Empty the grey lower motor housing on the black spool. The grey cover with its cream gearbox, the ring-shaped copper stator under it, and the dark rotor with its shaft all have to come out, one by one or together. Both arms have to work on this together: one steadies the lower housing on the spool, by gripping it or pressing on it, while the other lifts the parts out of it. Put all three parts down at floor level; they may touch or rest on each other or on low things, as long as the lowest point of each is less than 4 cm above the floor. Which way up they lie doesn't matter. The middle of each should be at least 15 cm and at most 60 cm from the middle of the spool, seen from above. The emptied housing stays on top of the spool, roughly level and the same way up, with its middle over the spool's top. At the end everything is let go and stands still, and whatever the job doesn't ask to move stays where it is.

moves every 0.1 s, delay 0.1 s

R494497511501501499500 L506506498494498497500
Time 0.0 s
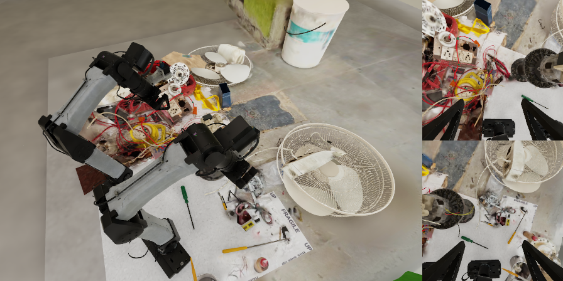C552 R522643334538587532567498426095 L453644407534588534570500429095

R489494522502503497500 L511512497489495495500
R483490534504505496500 L515516495484494493500
R482487537505508495500 L517518493482493492500
R485486532505510495500 L517515493483493492500
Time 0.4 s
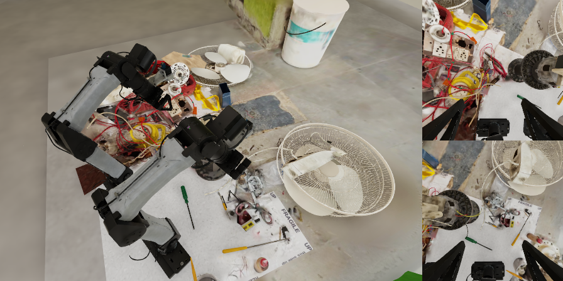C552 R517643343538586533569498427095 L456647407535589528573492432095

R488485532506512494500 L516513491483492492500
R490485534506513493500 L516512491483492492500
R490488535506513494500 L516513491482492493500
R490489536507513493500 L516513491482492493500
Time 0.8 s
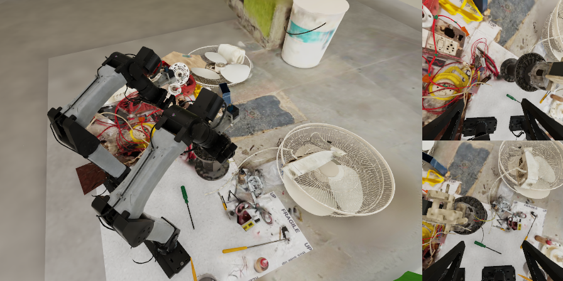C552 R509640356543583535566497425095 L460651405539591515578476441095

R490490535507514493500 L516512491481492493500
R490489534507513493500 L514511490482492494500
R490489536508513493500 L514511490482492494500
R490490536508513493500 L514511489481492494500
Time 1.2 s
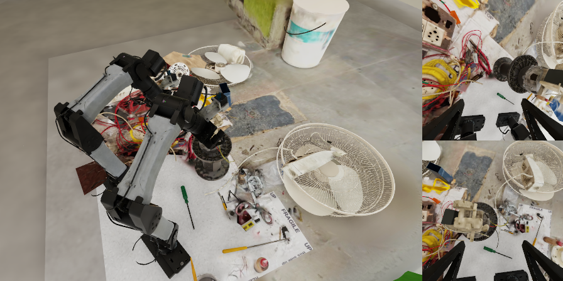C552 R503640368549580535560497420095 L464655404543590505580464452095

R490491534507513493500 L514510490481492495500
R490491533507512493500 L515511489479491495500
R491491531507512493500 L516512488477489495500
R496493518505509494500 L517512486474488495500
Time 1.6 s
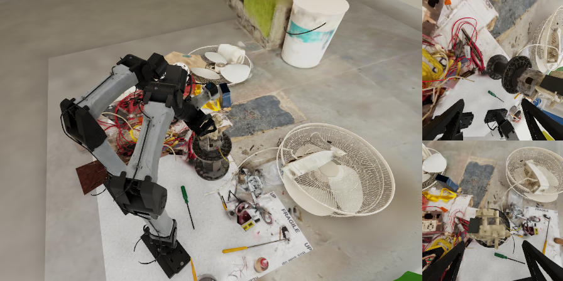C552 R497639381555575535555499416095 L467658402547588493582454466095

R501493506503508495500 L517511486473487495500
R505494497502506497500 L517510486473487495500
R504493497501504497500 L517509485472487496500
R503494497500503497500 L516508485472487496500
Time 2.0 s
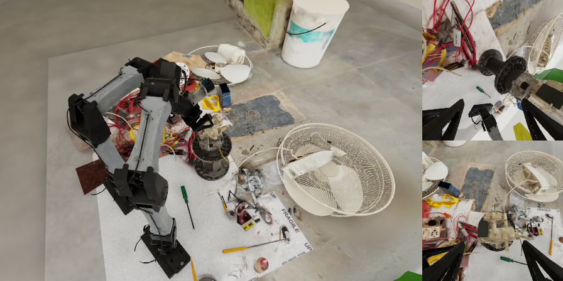C552 R496639383558574535551500414095 L472662399551583480583446489095

R503495497500503497500 L516507486471488497500
R502496497500502498500 L515507486471488498500
R502497498 L515505486471488498500
R502497498 L514504486471487499500
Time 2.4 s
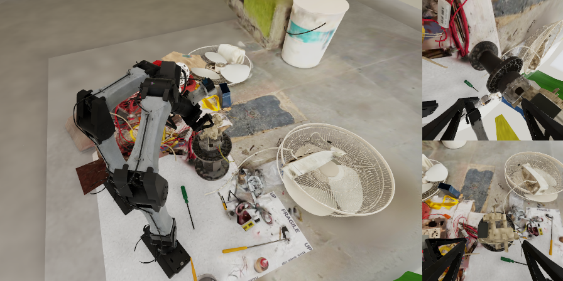C552 R497638383559573535550501414095 L476665398556576467582444511095

R501497498 L513503486470487499500
R502497498 L513502487470487500500
R502497498 L513503487469488500500
R501497498 L513502488469488501500
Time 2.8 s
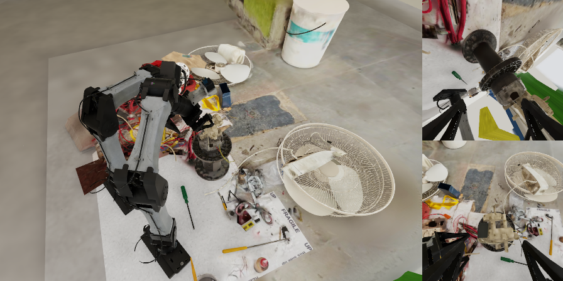C552 R497638383559573535550501414095 L480667396561567457579449534095

R501497498 L512501489469488501500
R502497498 L512500490469488502500
R502497498 L511499490469488502500
R502497498 L511499491468488503500
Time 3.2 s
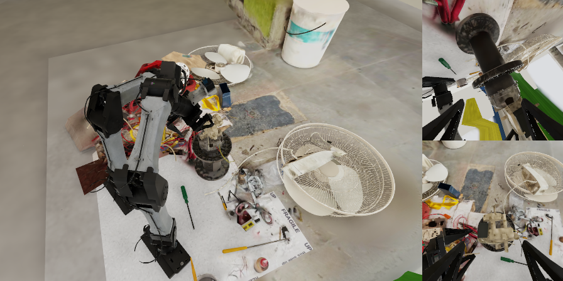C552 R497638383559573535550501414095 L483669395565557449575461553095

R502497498 L510499491468488503500
R502497498 L507498492475491502500
R502497498 L507497493474491502500
R501498498 L508496494473491503500
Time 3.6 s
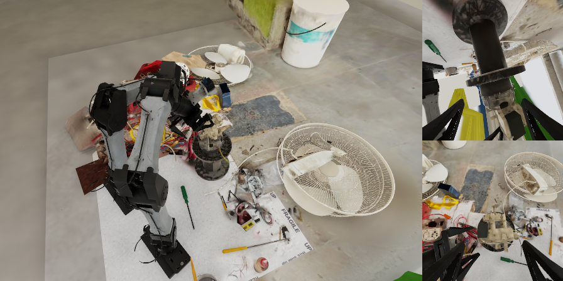C552 R497638383560573535550500413095 L486670394569547445570475566095

L509498495470490503500
L509499495468490504500
L506498495475492503500
L504495496482495502500
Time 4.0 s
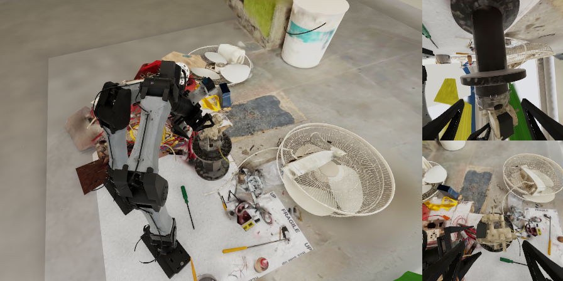C552 R497637382560572534549500413095 L488671394572538442566490575095

L502494496487497501500
L501495496489498501500
L500495496490498501500
L500495496491498501500
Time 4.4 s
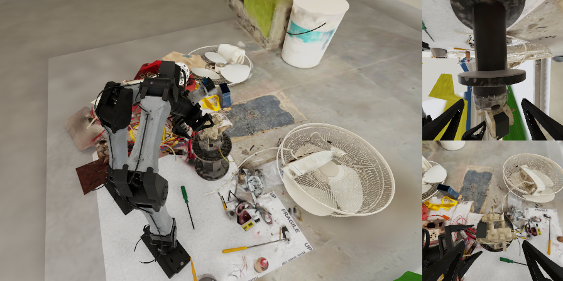C552 R497638382560572534549500413095 L489671394573535441564494576095

L500495495491498501500
L500495495491498501500
L500495495492499501500
L500495495492499501500
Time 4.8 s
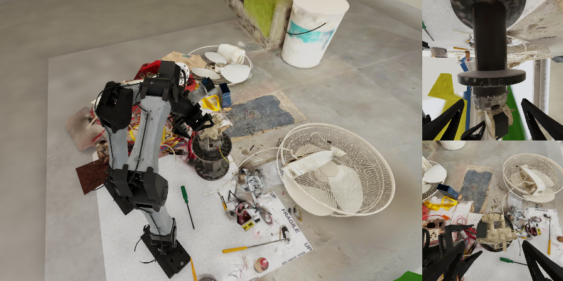C552 R497638382560572534549500413095 L489671394573535441564495577095

L499495495492499501500
L500495495492499501500
L500495495492499501500
L499495495492499501500
L499495495492499501500
L500495495492499501500
L500495495492499501500
L499495495492499501500
L499495495492499501500
L500495495492499501500
L500495495492499501500
L500495495492499501500
L499495495492499501500
L500495495492499501500
L500495496492499501500
L500496496493499501500
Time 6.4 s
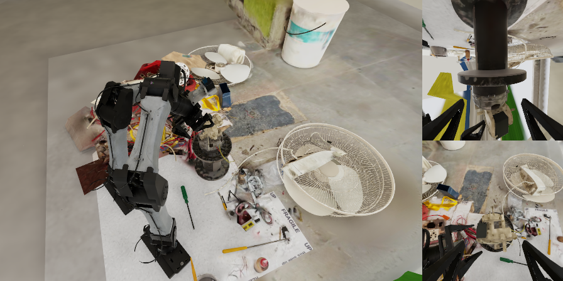C552 R497638382560572534549500413095 L489671394573534441564496577095

L500496496493499501500
L500496497494499501500
L500496497494499501500
R505506502499499501500 L506500490494499501500
R510513504499498502500 L513503483494499501500
R514519506498498502500 L517505478494499500500
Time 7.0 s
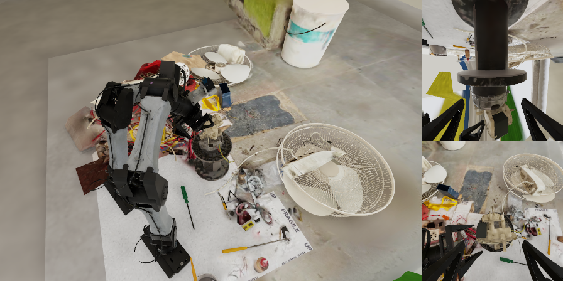C552 R497638383560572534549500413095 L490673392573533440564499577095

R514524506498497503500 L518500479497499499500
R510517506500496503500 L515493489499498497500
R507514507501496502500 L513492493499498497500
R505510506502497502500 L512493494498498498500
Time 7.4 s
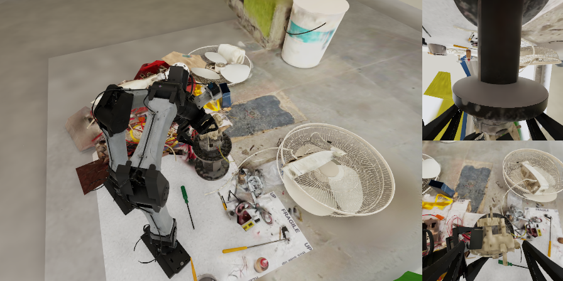C552 R501644384559574531550497413095 L494675387572534439564501577095

R504509504502497501500 L510495492498499498500
R504506502502498501500 L507493493
R504506501502498501500 L506493493
R504504501503498501500 L506494492
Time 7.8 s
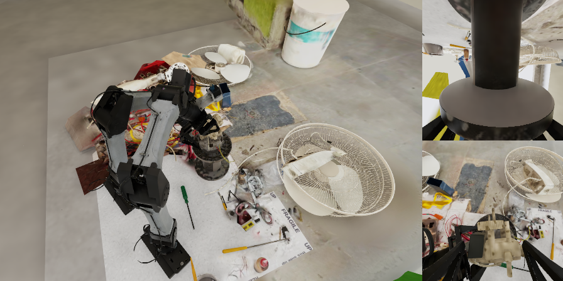C552 R502648385558575532551497414095 L497676386573533440563500578095

R504506501502498501500 L506495491
R504505500503498501500 L507496490
R503502500503498501500 L506496492
R502500499503498501500 L504497494
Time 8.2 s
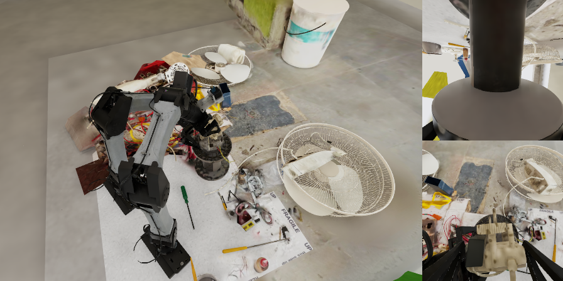C552 R503651386558575531551497414095 L499675384574532440563501578095

R501497498503499501500 L503497495
R501496497503499501500 L502497496
R501497497 L502497496
R501497497502499501500 L502497496
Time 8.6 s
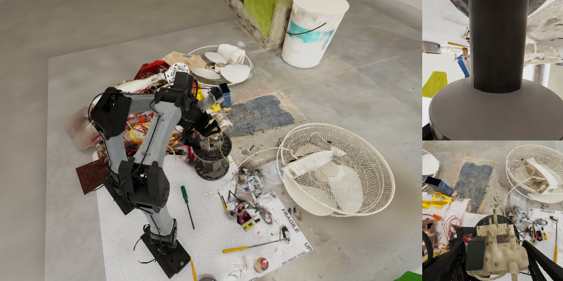C552 R503651386558575532551497414095 L499675384574532440563501578095

R501497497 L502497496
R501497497 L502497496
R501497497502499501500 L502497496
R501497497 L501497496
R501497497 L501498497
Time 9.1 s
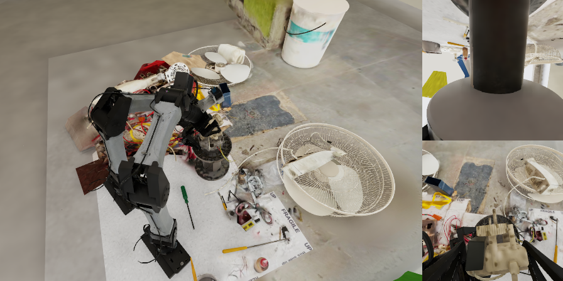C552 R503651386558575532551497414095 L499675384574532440563501578095

R500497498 L500498498
L500498499
L500498499
R500502501 L500498499
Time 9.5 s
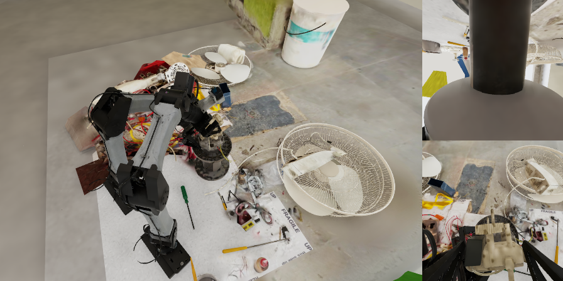C552 R503649385557575534552499414095 L499675383573531440563502578095

R500502500 L500498499
R500502500 L500498499
R500502500 L500498499
L500498499
L500498499
L500498499
L500498499
L500498499
L500498499
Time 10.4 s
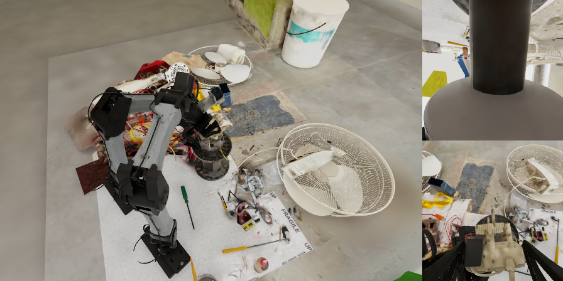C552 R503650386557575534552499415095 L500675383573531440563502578095

hold
L498499501
L498499501
R500500500500500500460 L498499501500499500486
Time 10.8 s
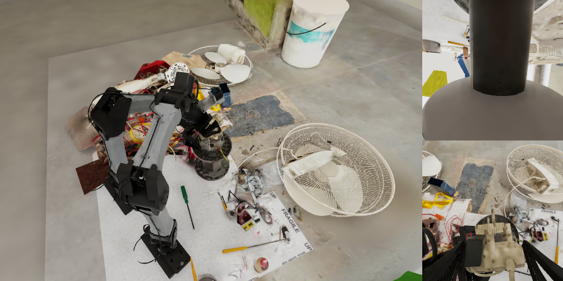C552 R503650386557575534552499415095 L500675383573531440563502578095

R500500500500500500460 L498499501500499500486
R500501501501500501460 L499499502500499500490
R499502501500500501460 L499499502500500500491
R499502501500500501460 L499499502500500500491
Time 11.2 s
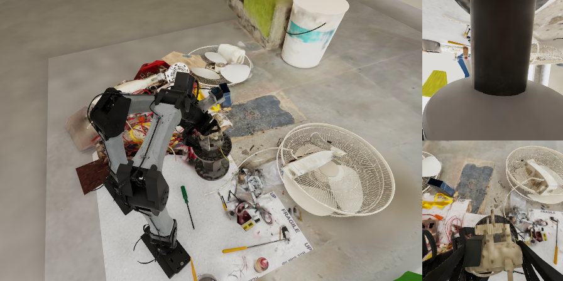C552 R504649385558574534552499415079 L500675383573531440563502578091

R501497501502500500490 L499500502
R503491501504500498490 L499501502
R503477501504498498490 L499501502
R502464501504496499490 L499501502
R502449501504495499490 L499501502
R502442502504494498490 L499501502
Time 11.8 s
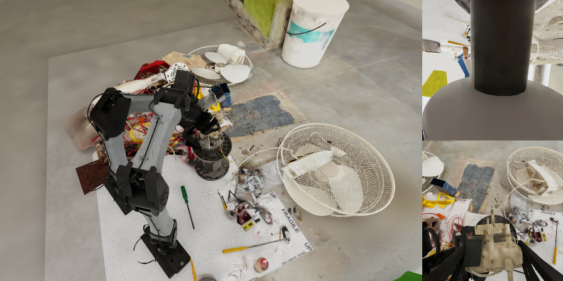C552 R504645385556574537554501416079 L500675383573531440563502578091

R502461501500495498490 L499501502
R498470497497493499490 L499501502
R494471495496491499490 L499501502
R494472496497491499490 L499501502
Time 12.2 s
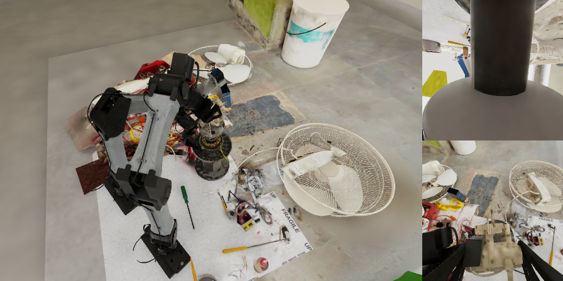C552 R503629385554572543560503420079 L500675383573531440563502578091

R483475489500489498490
R474483482500487498490
R467487478500485497490
R461484476504484497490
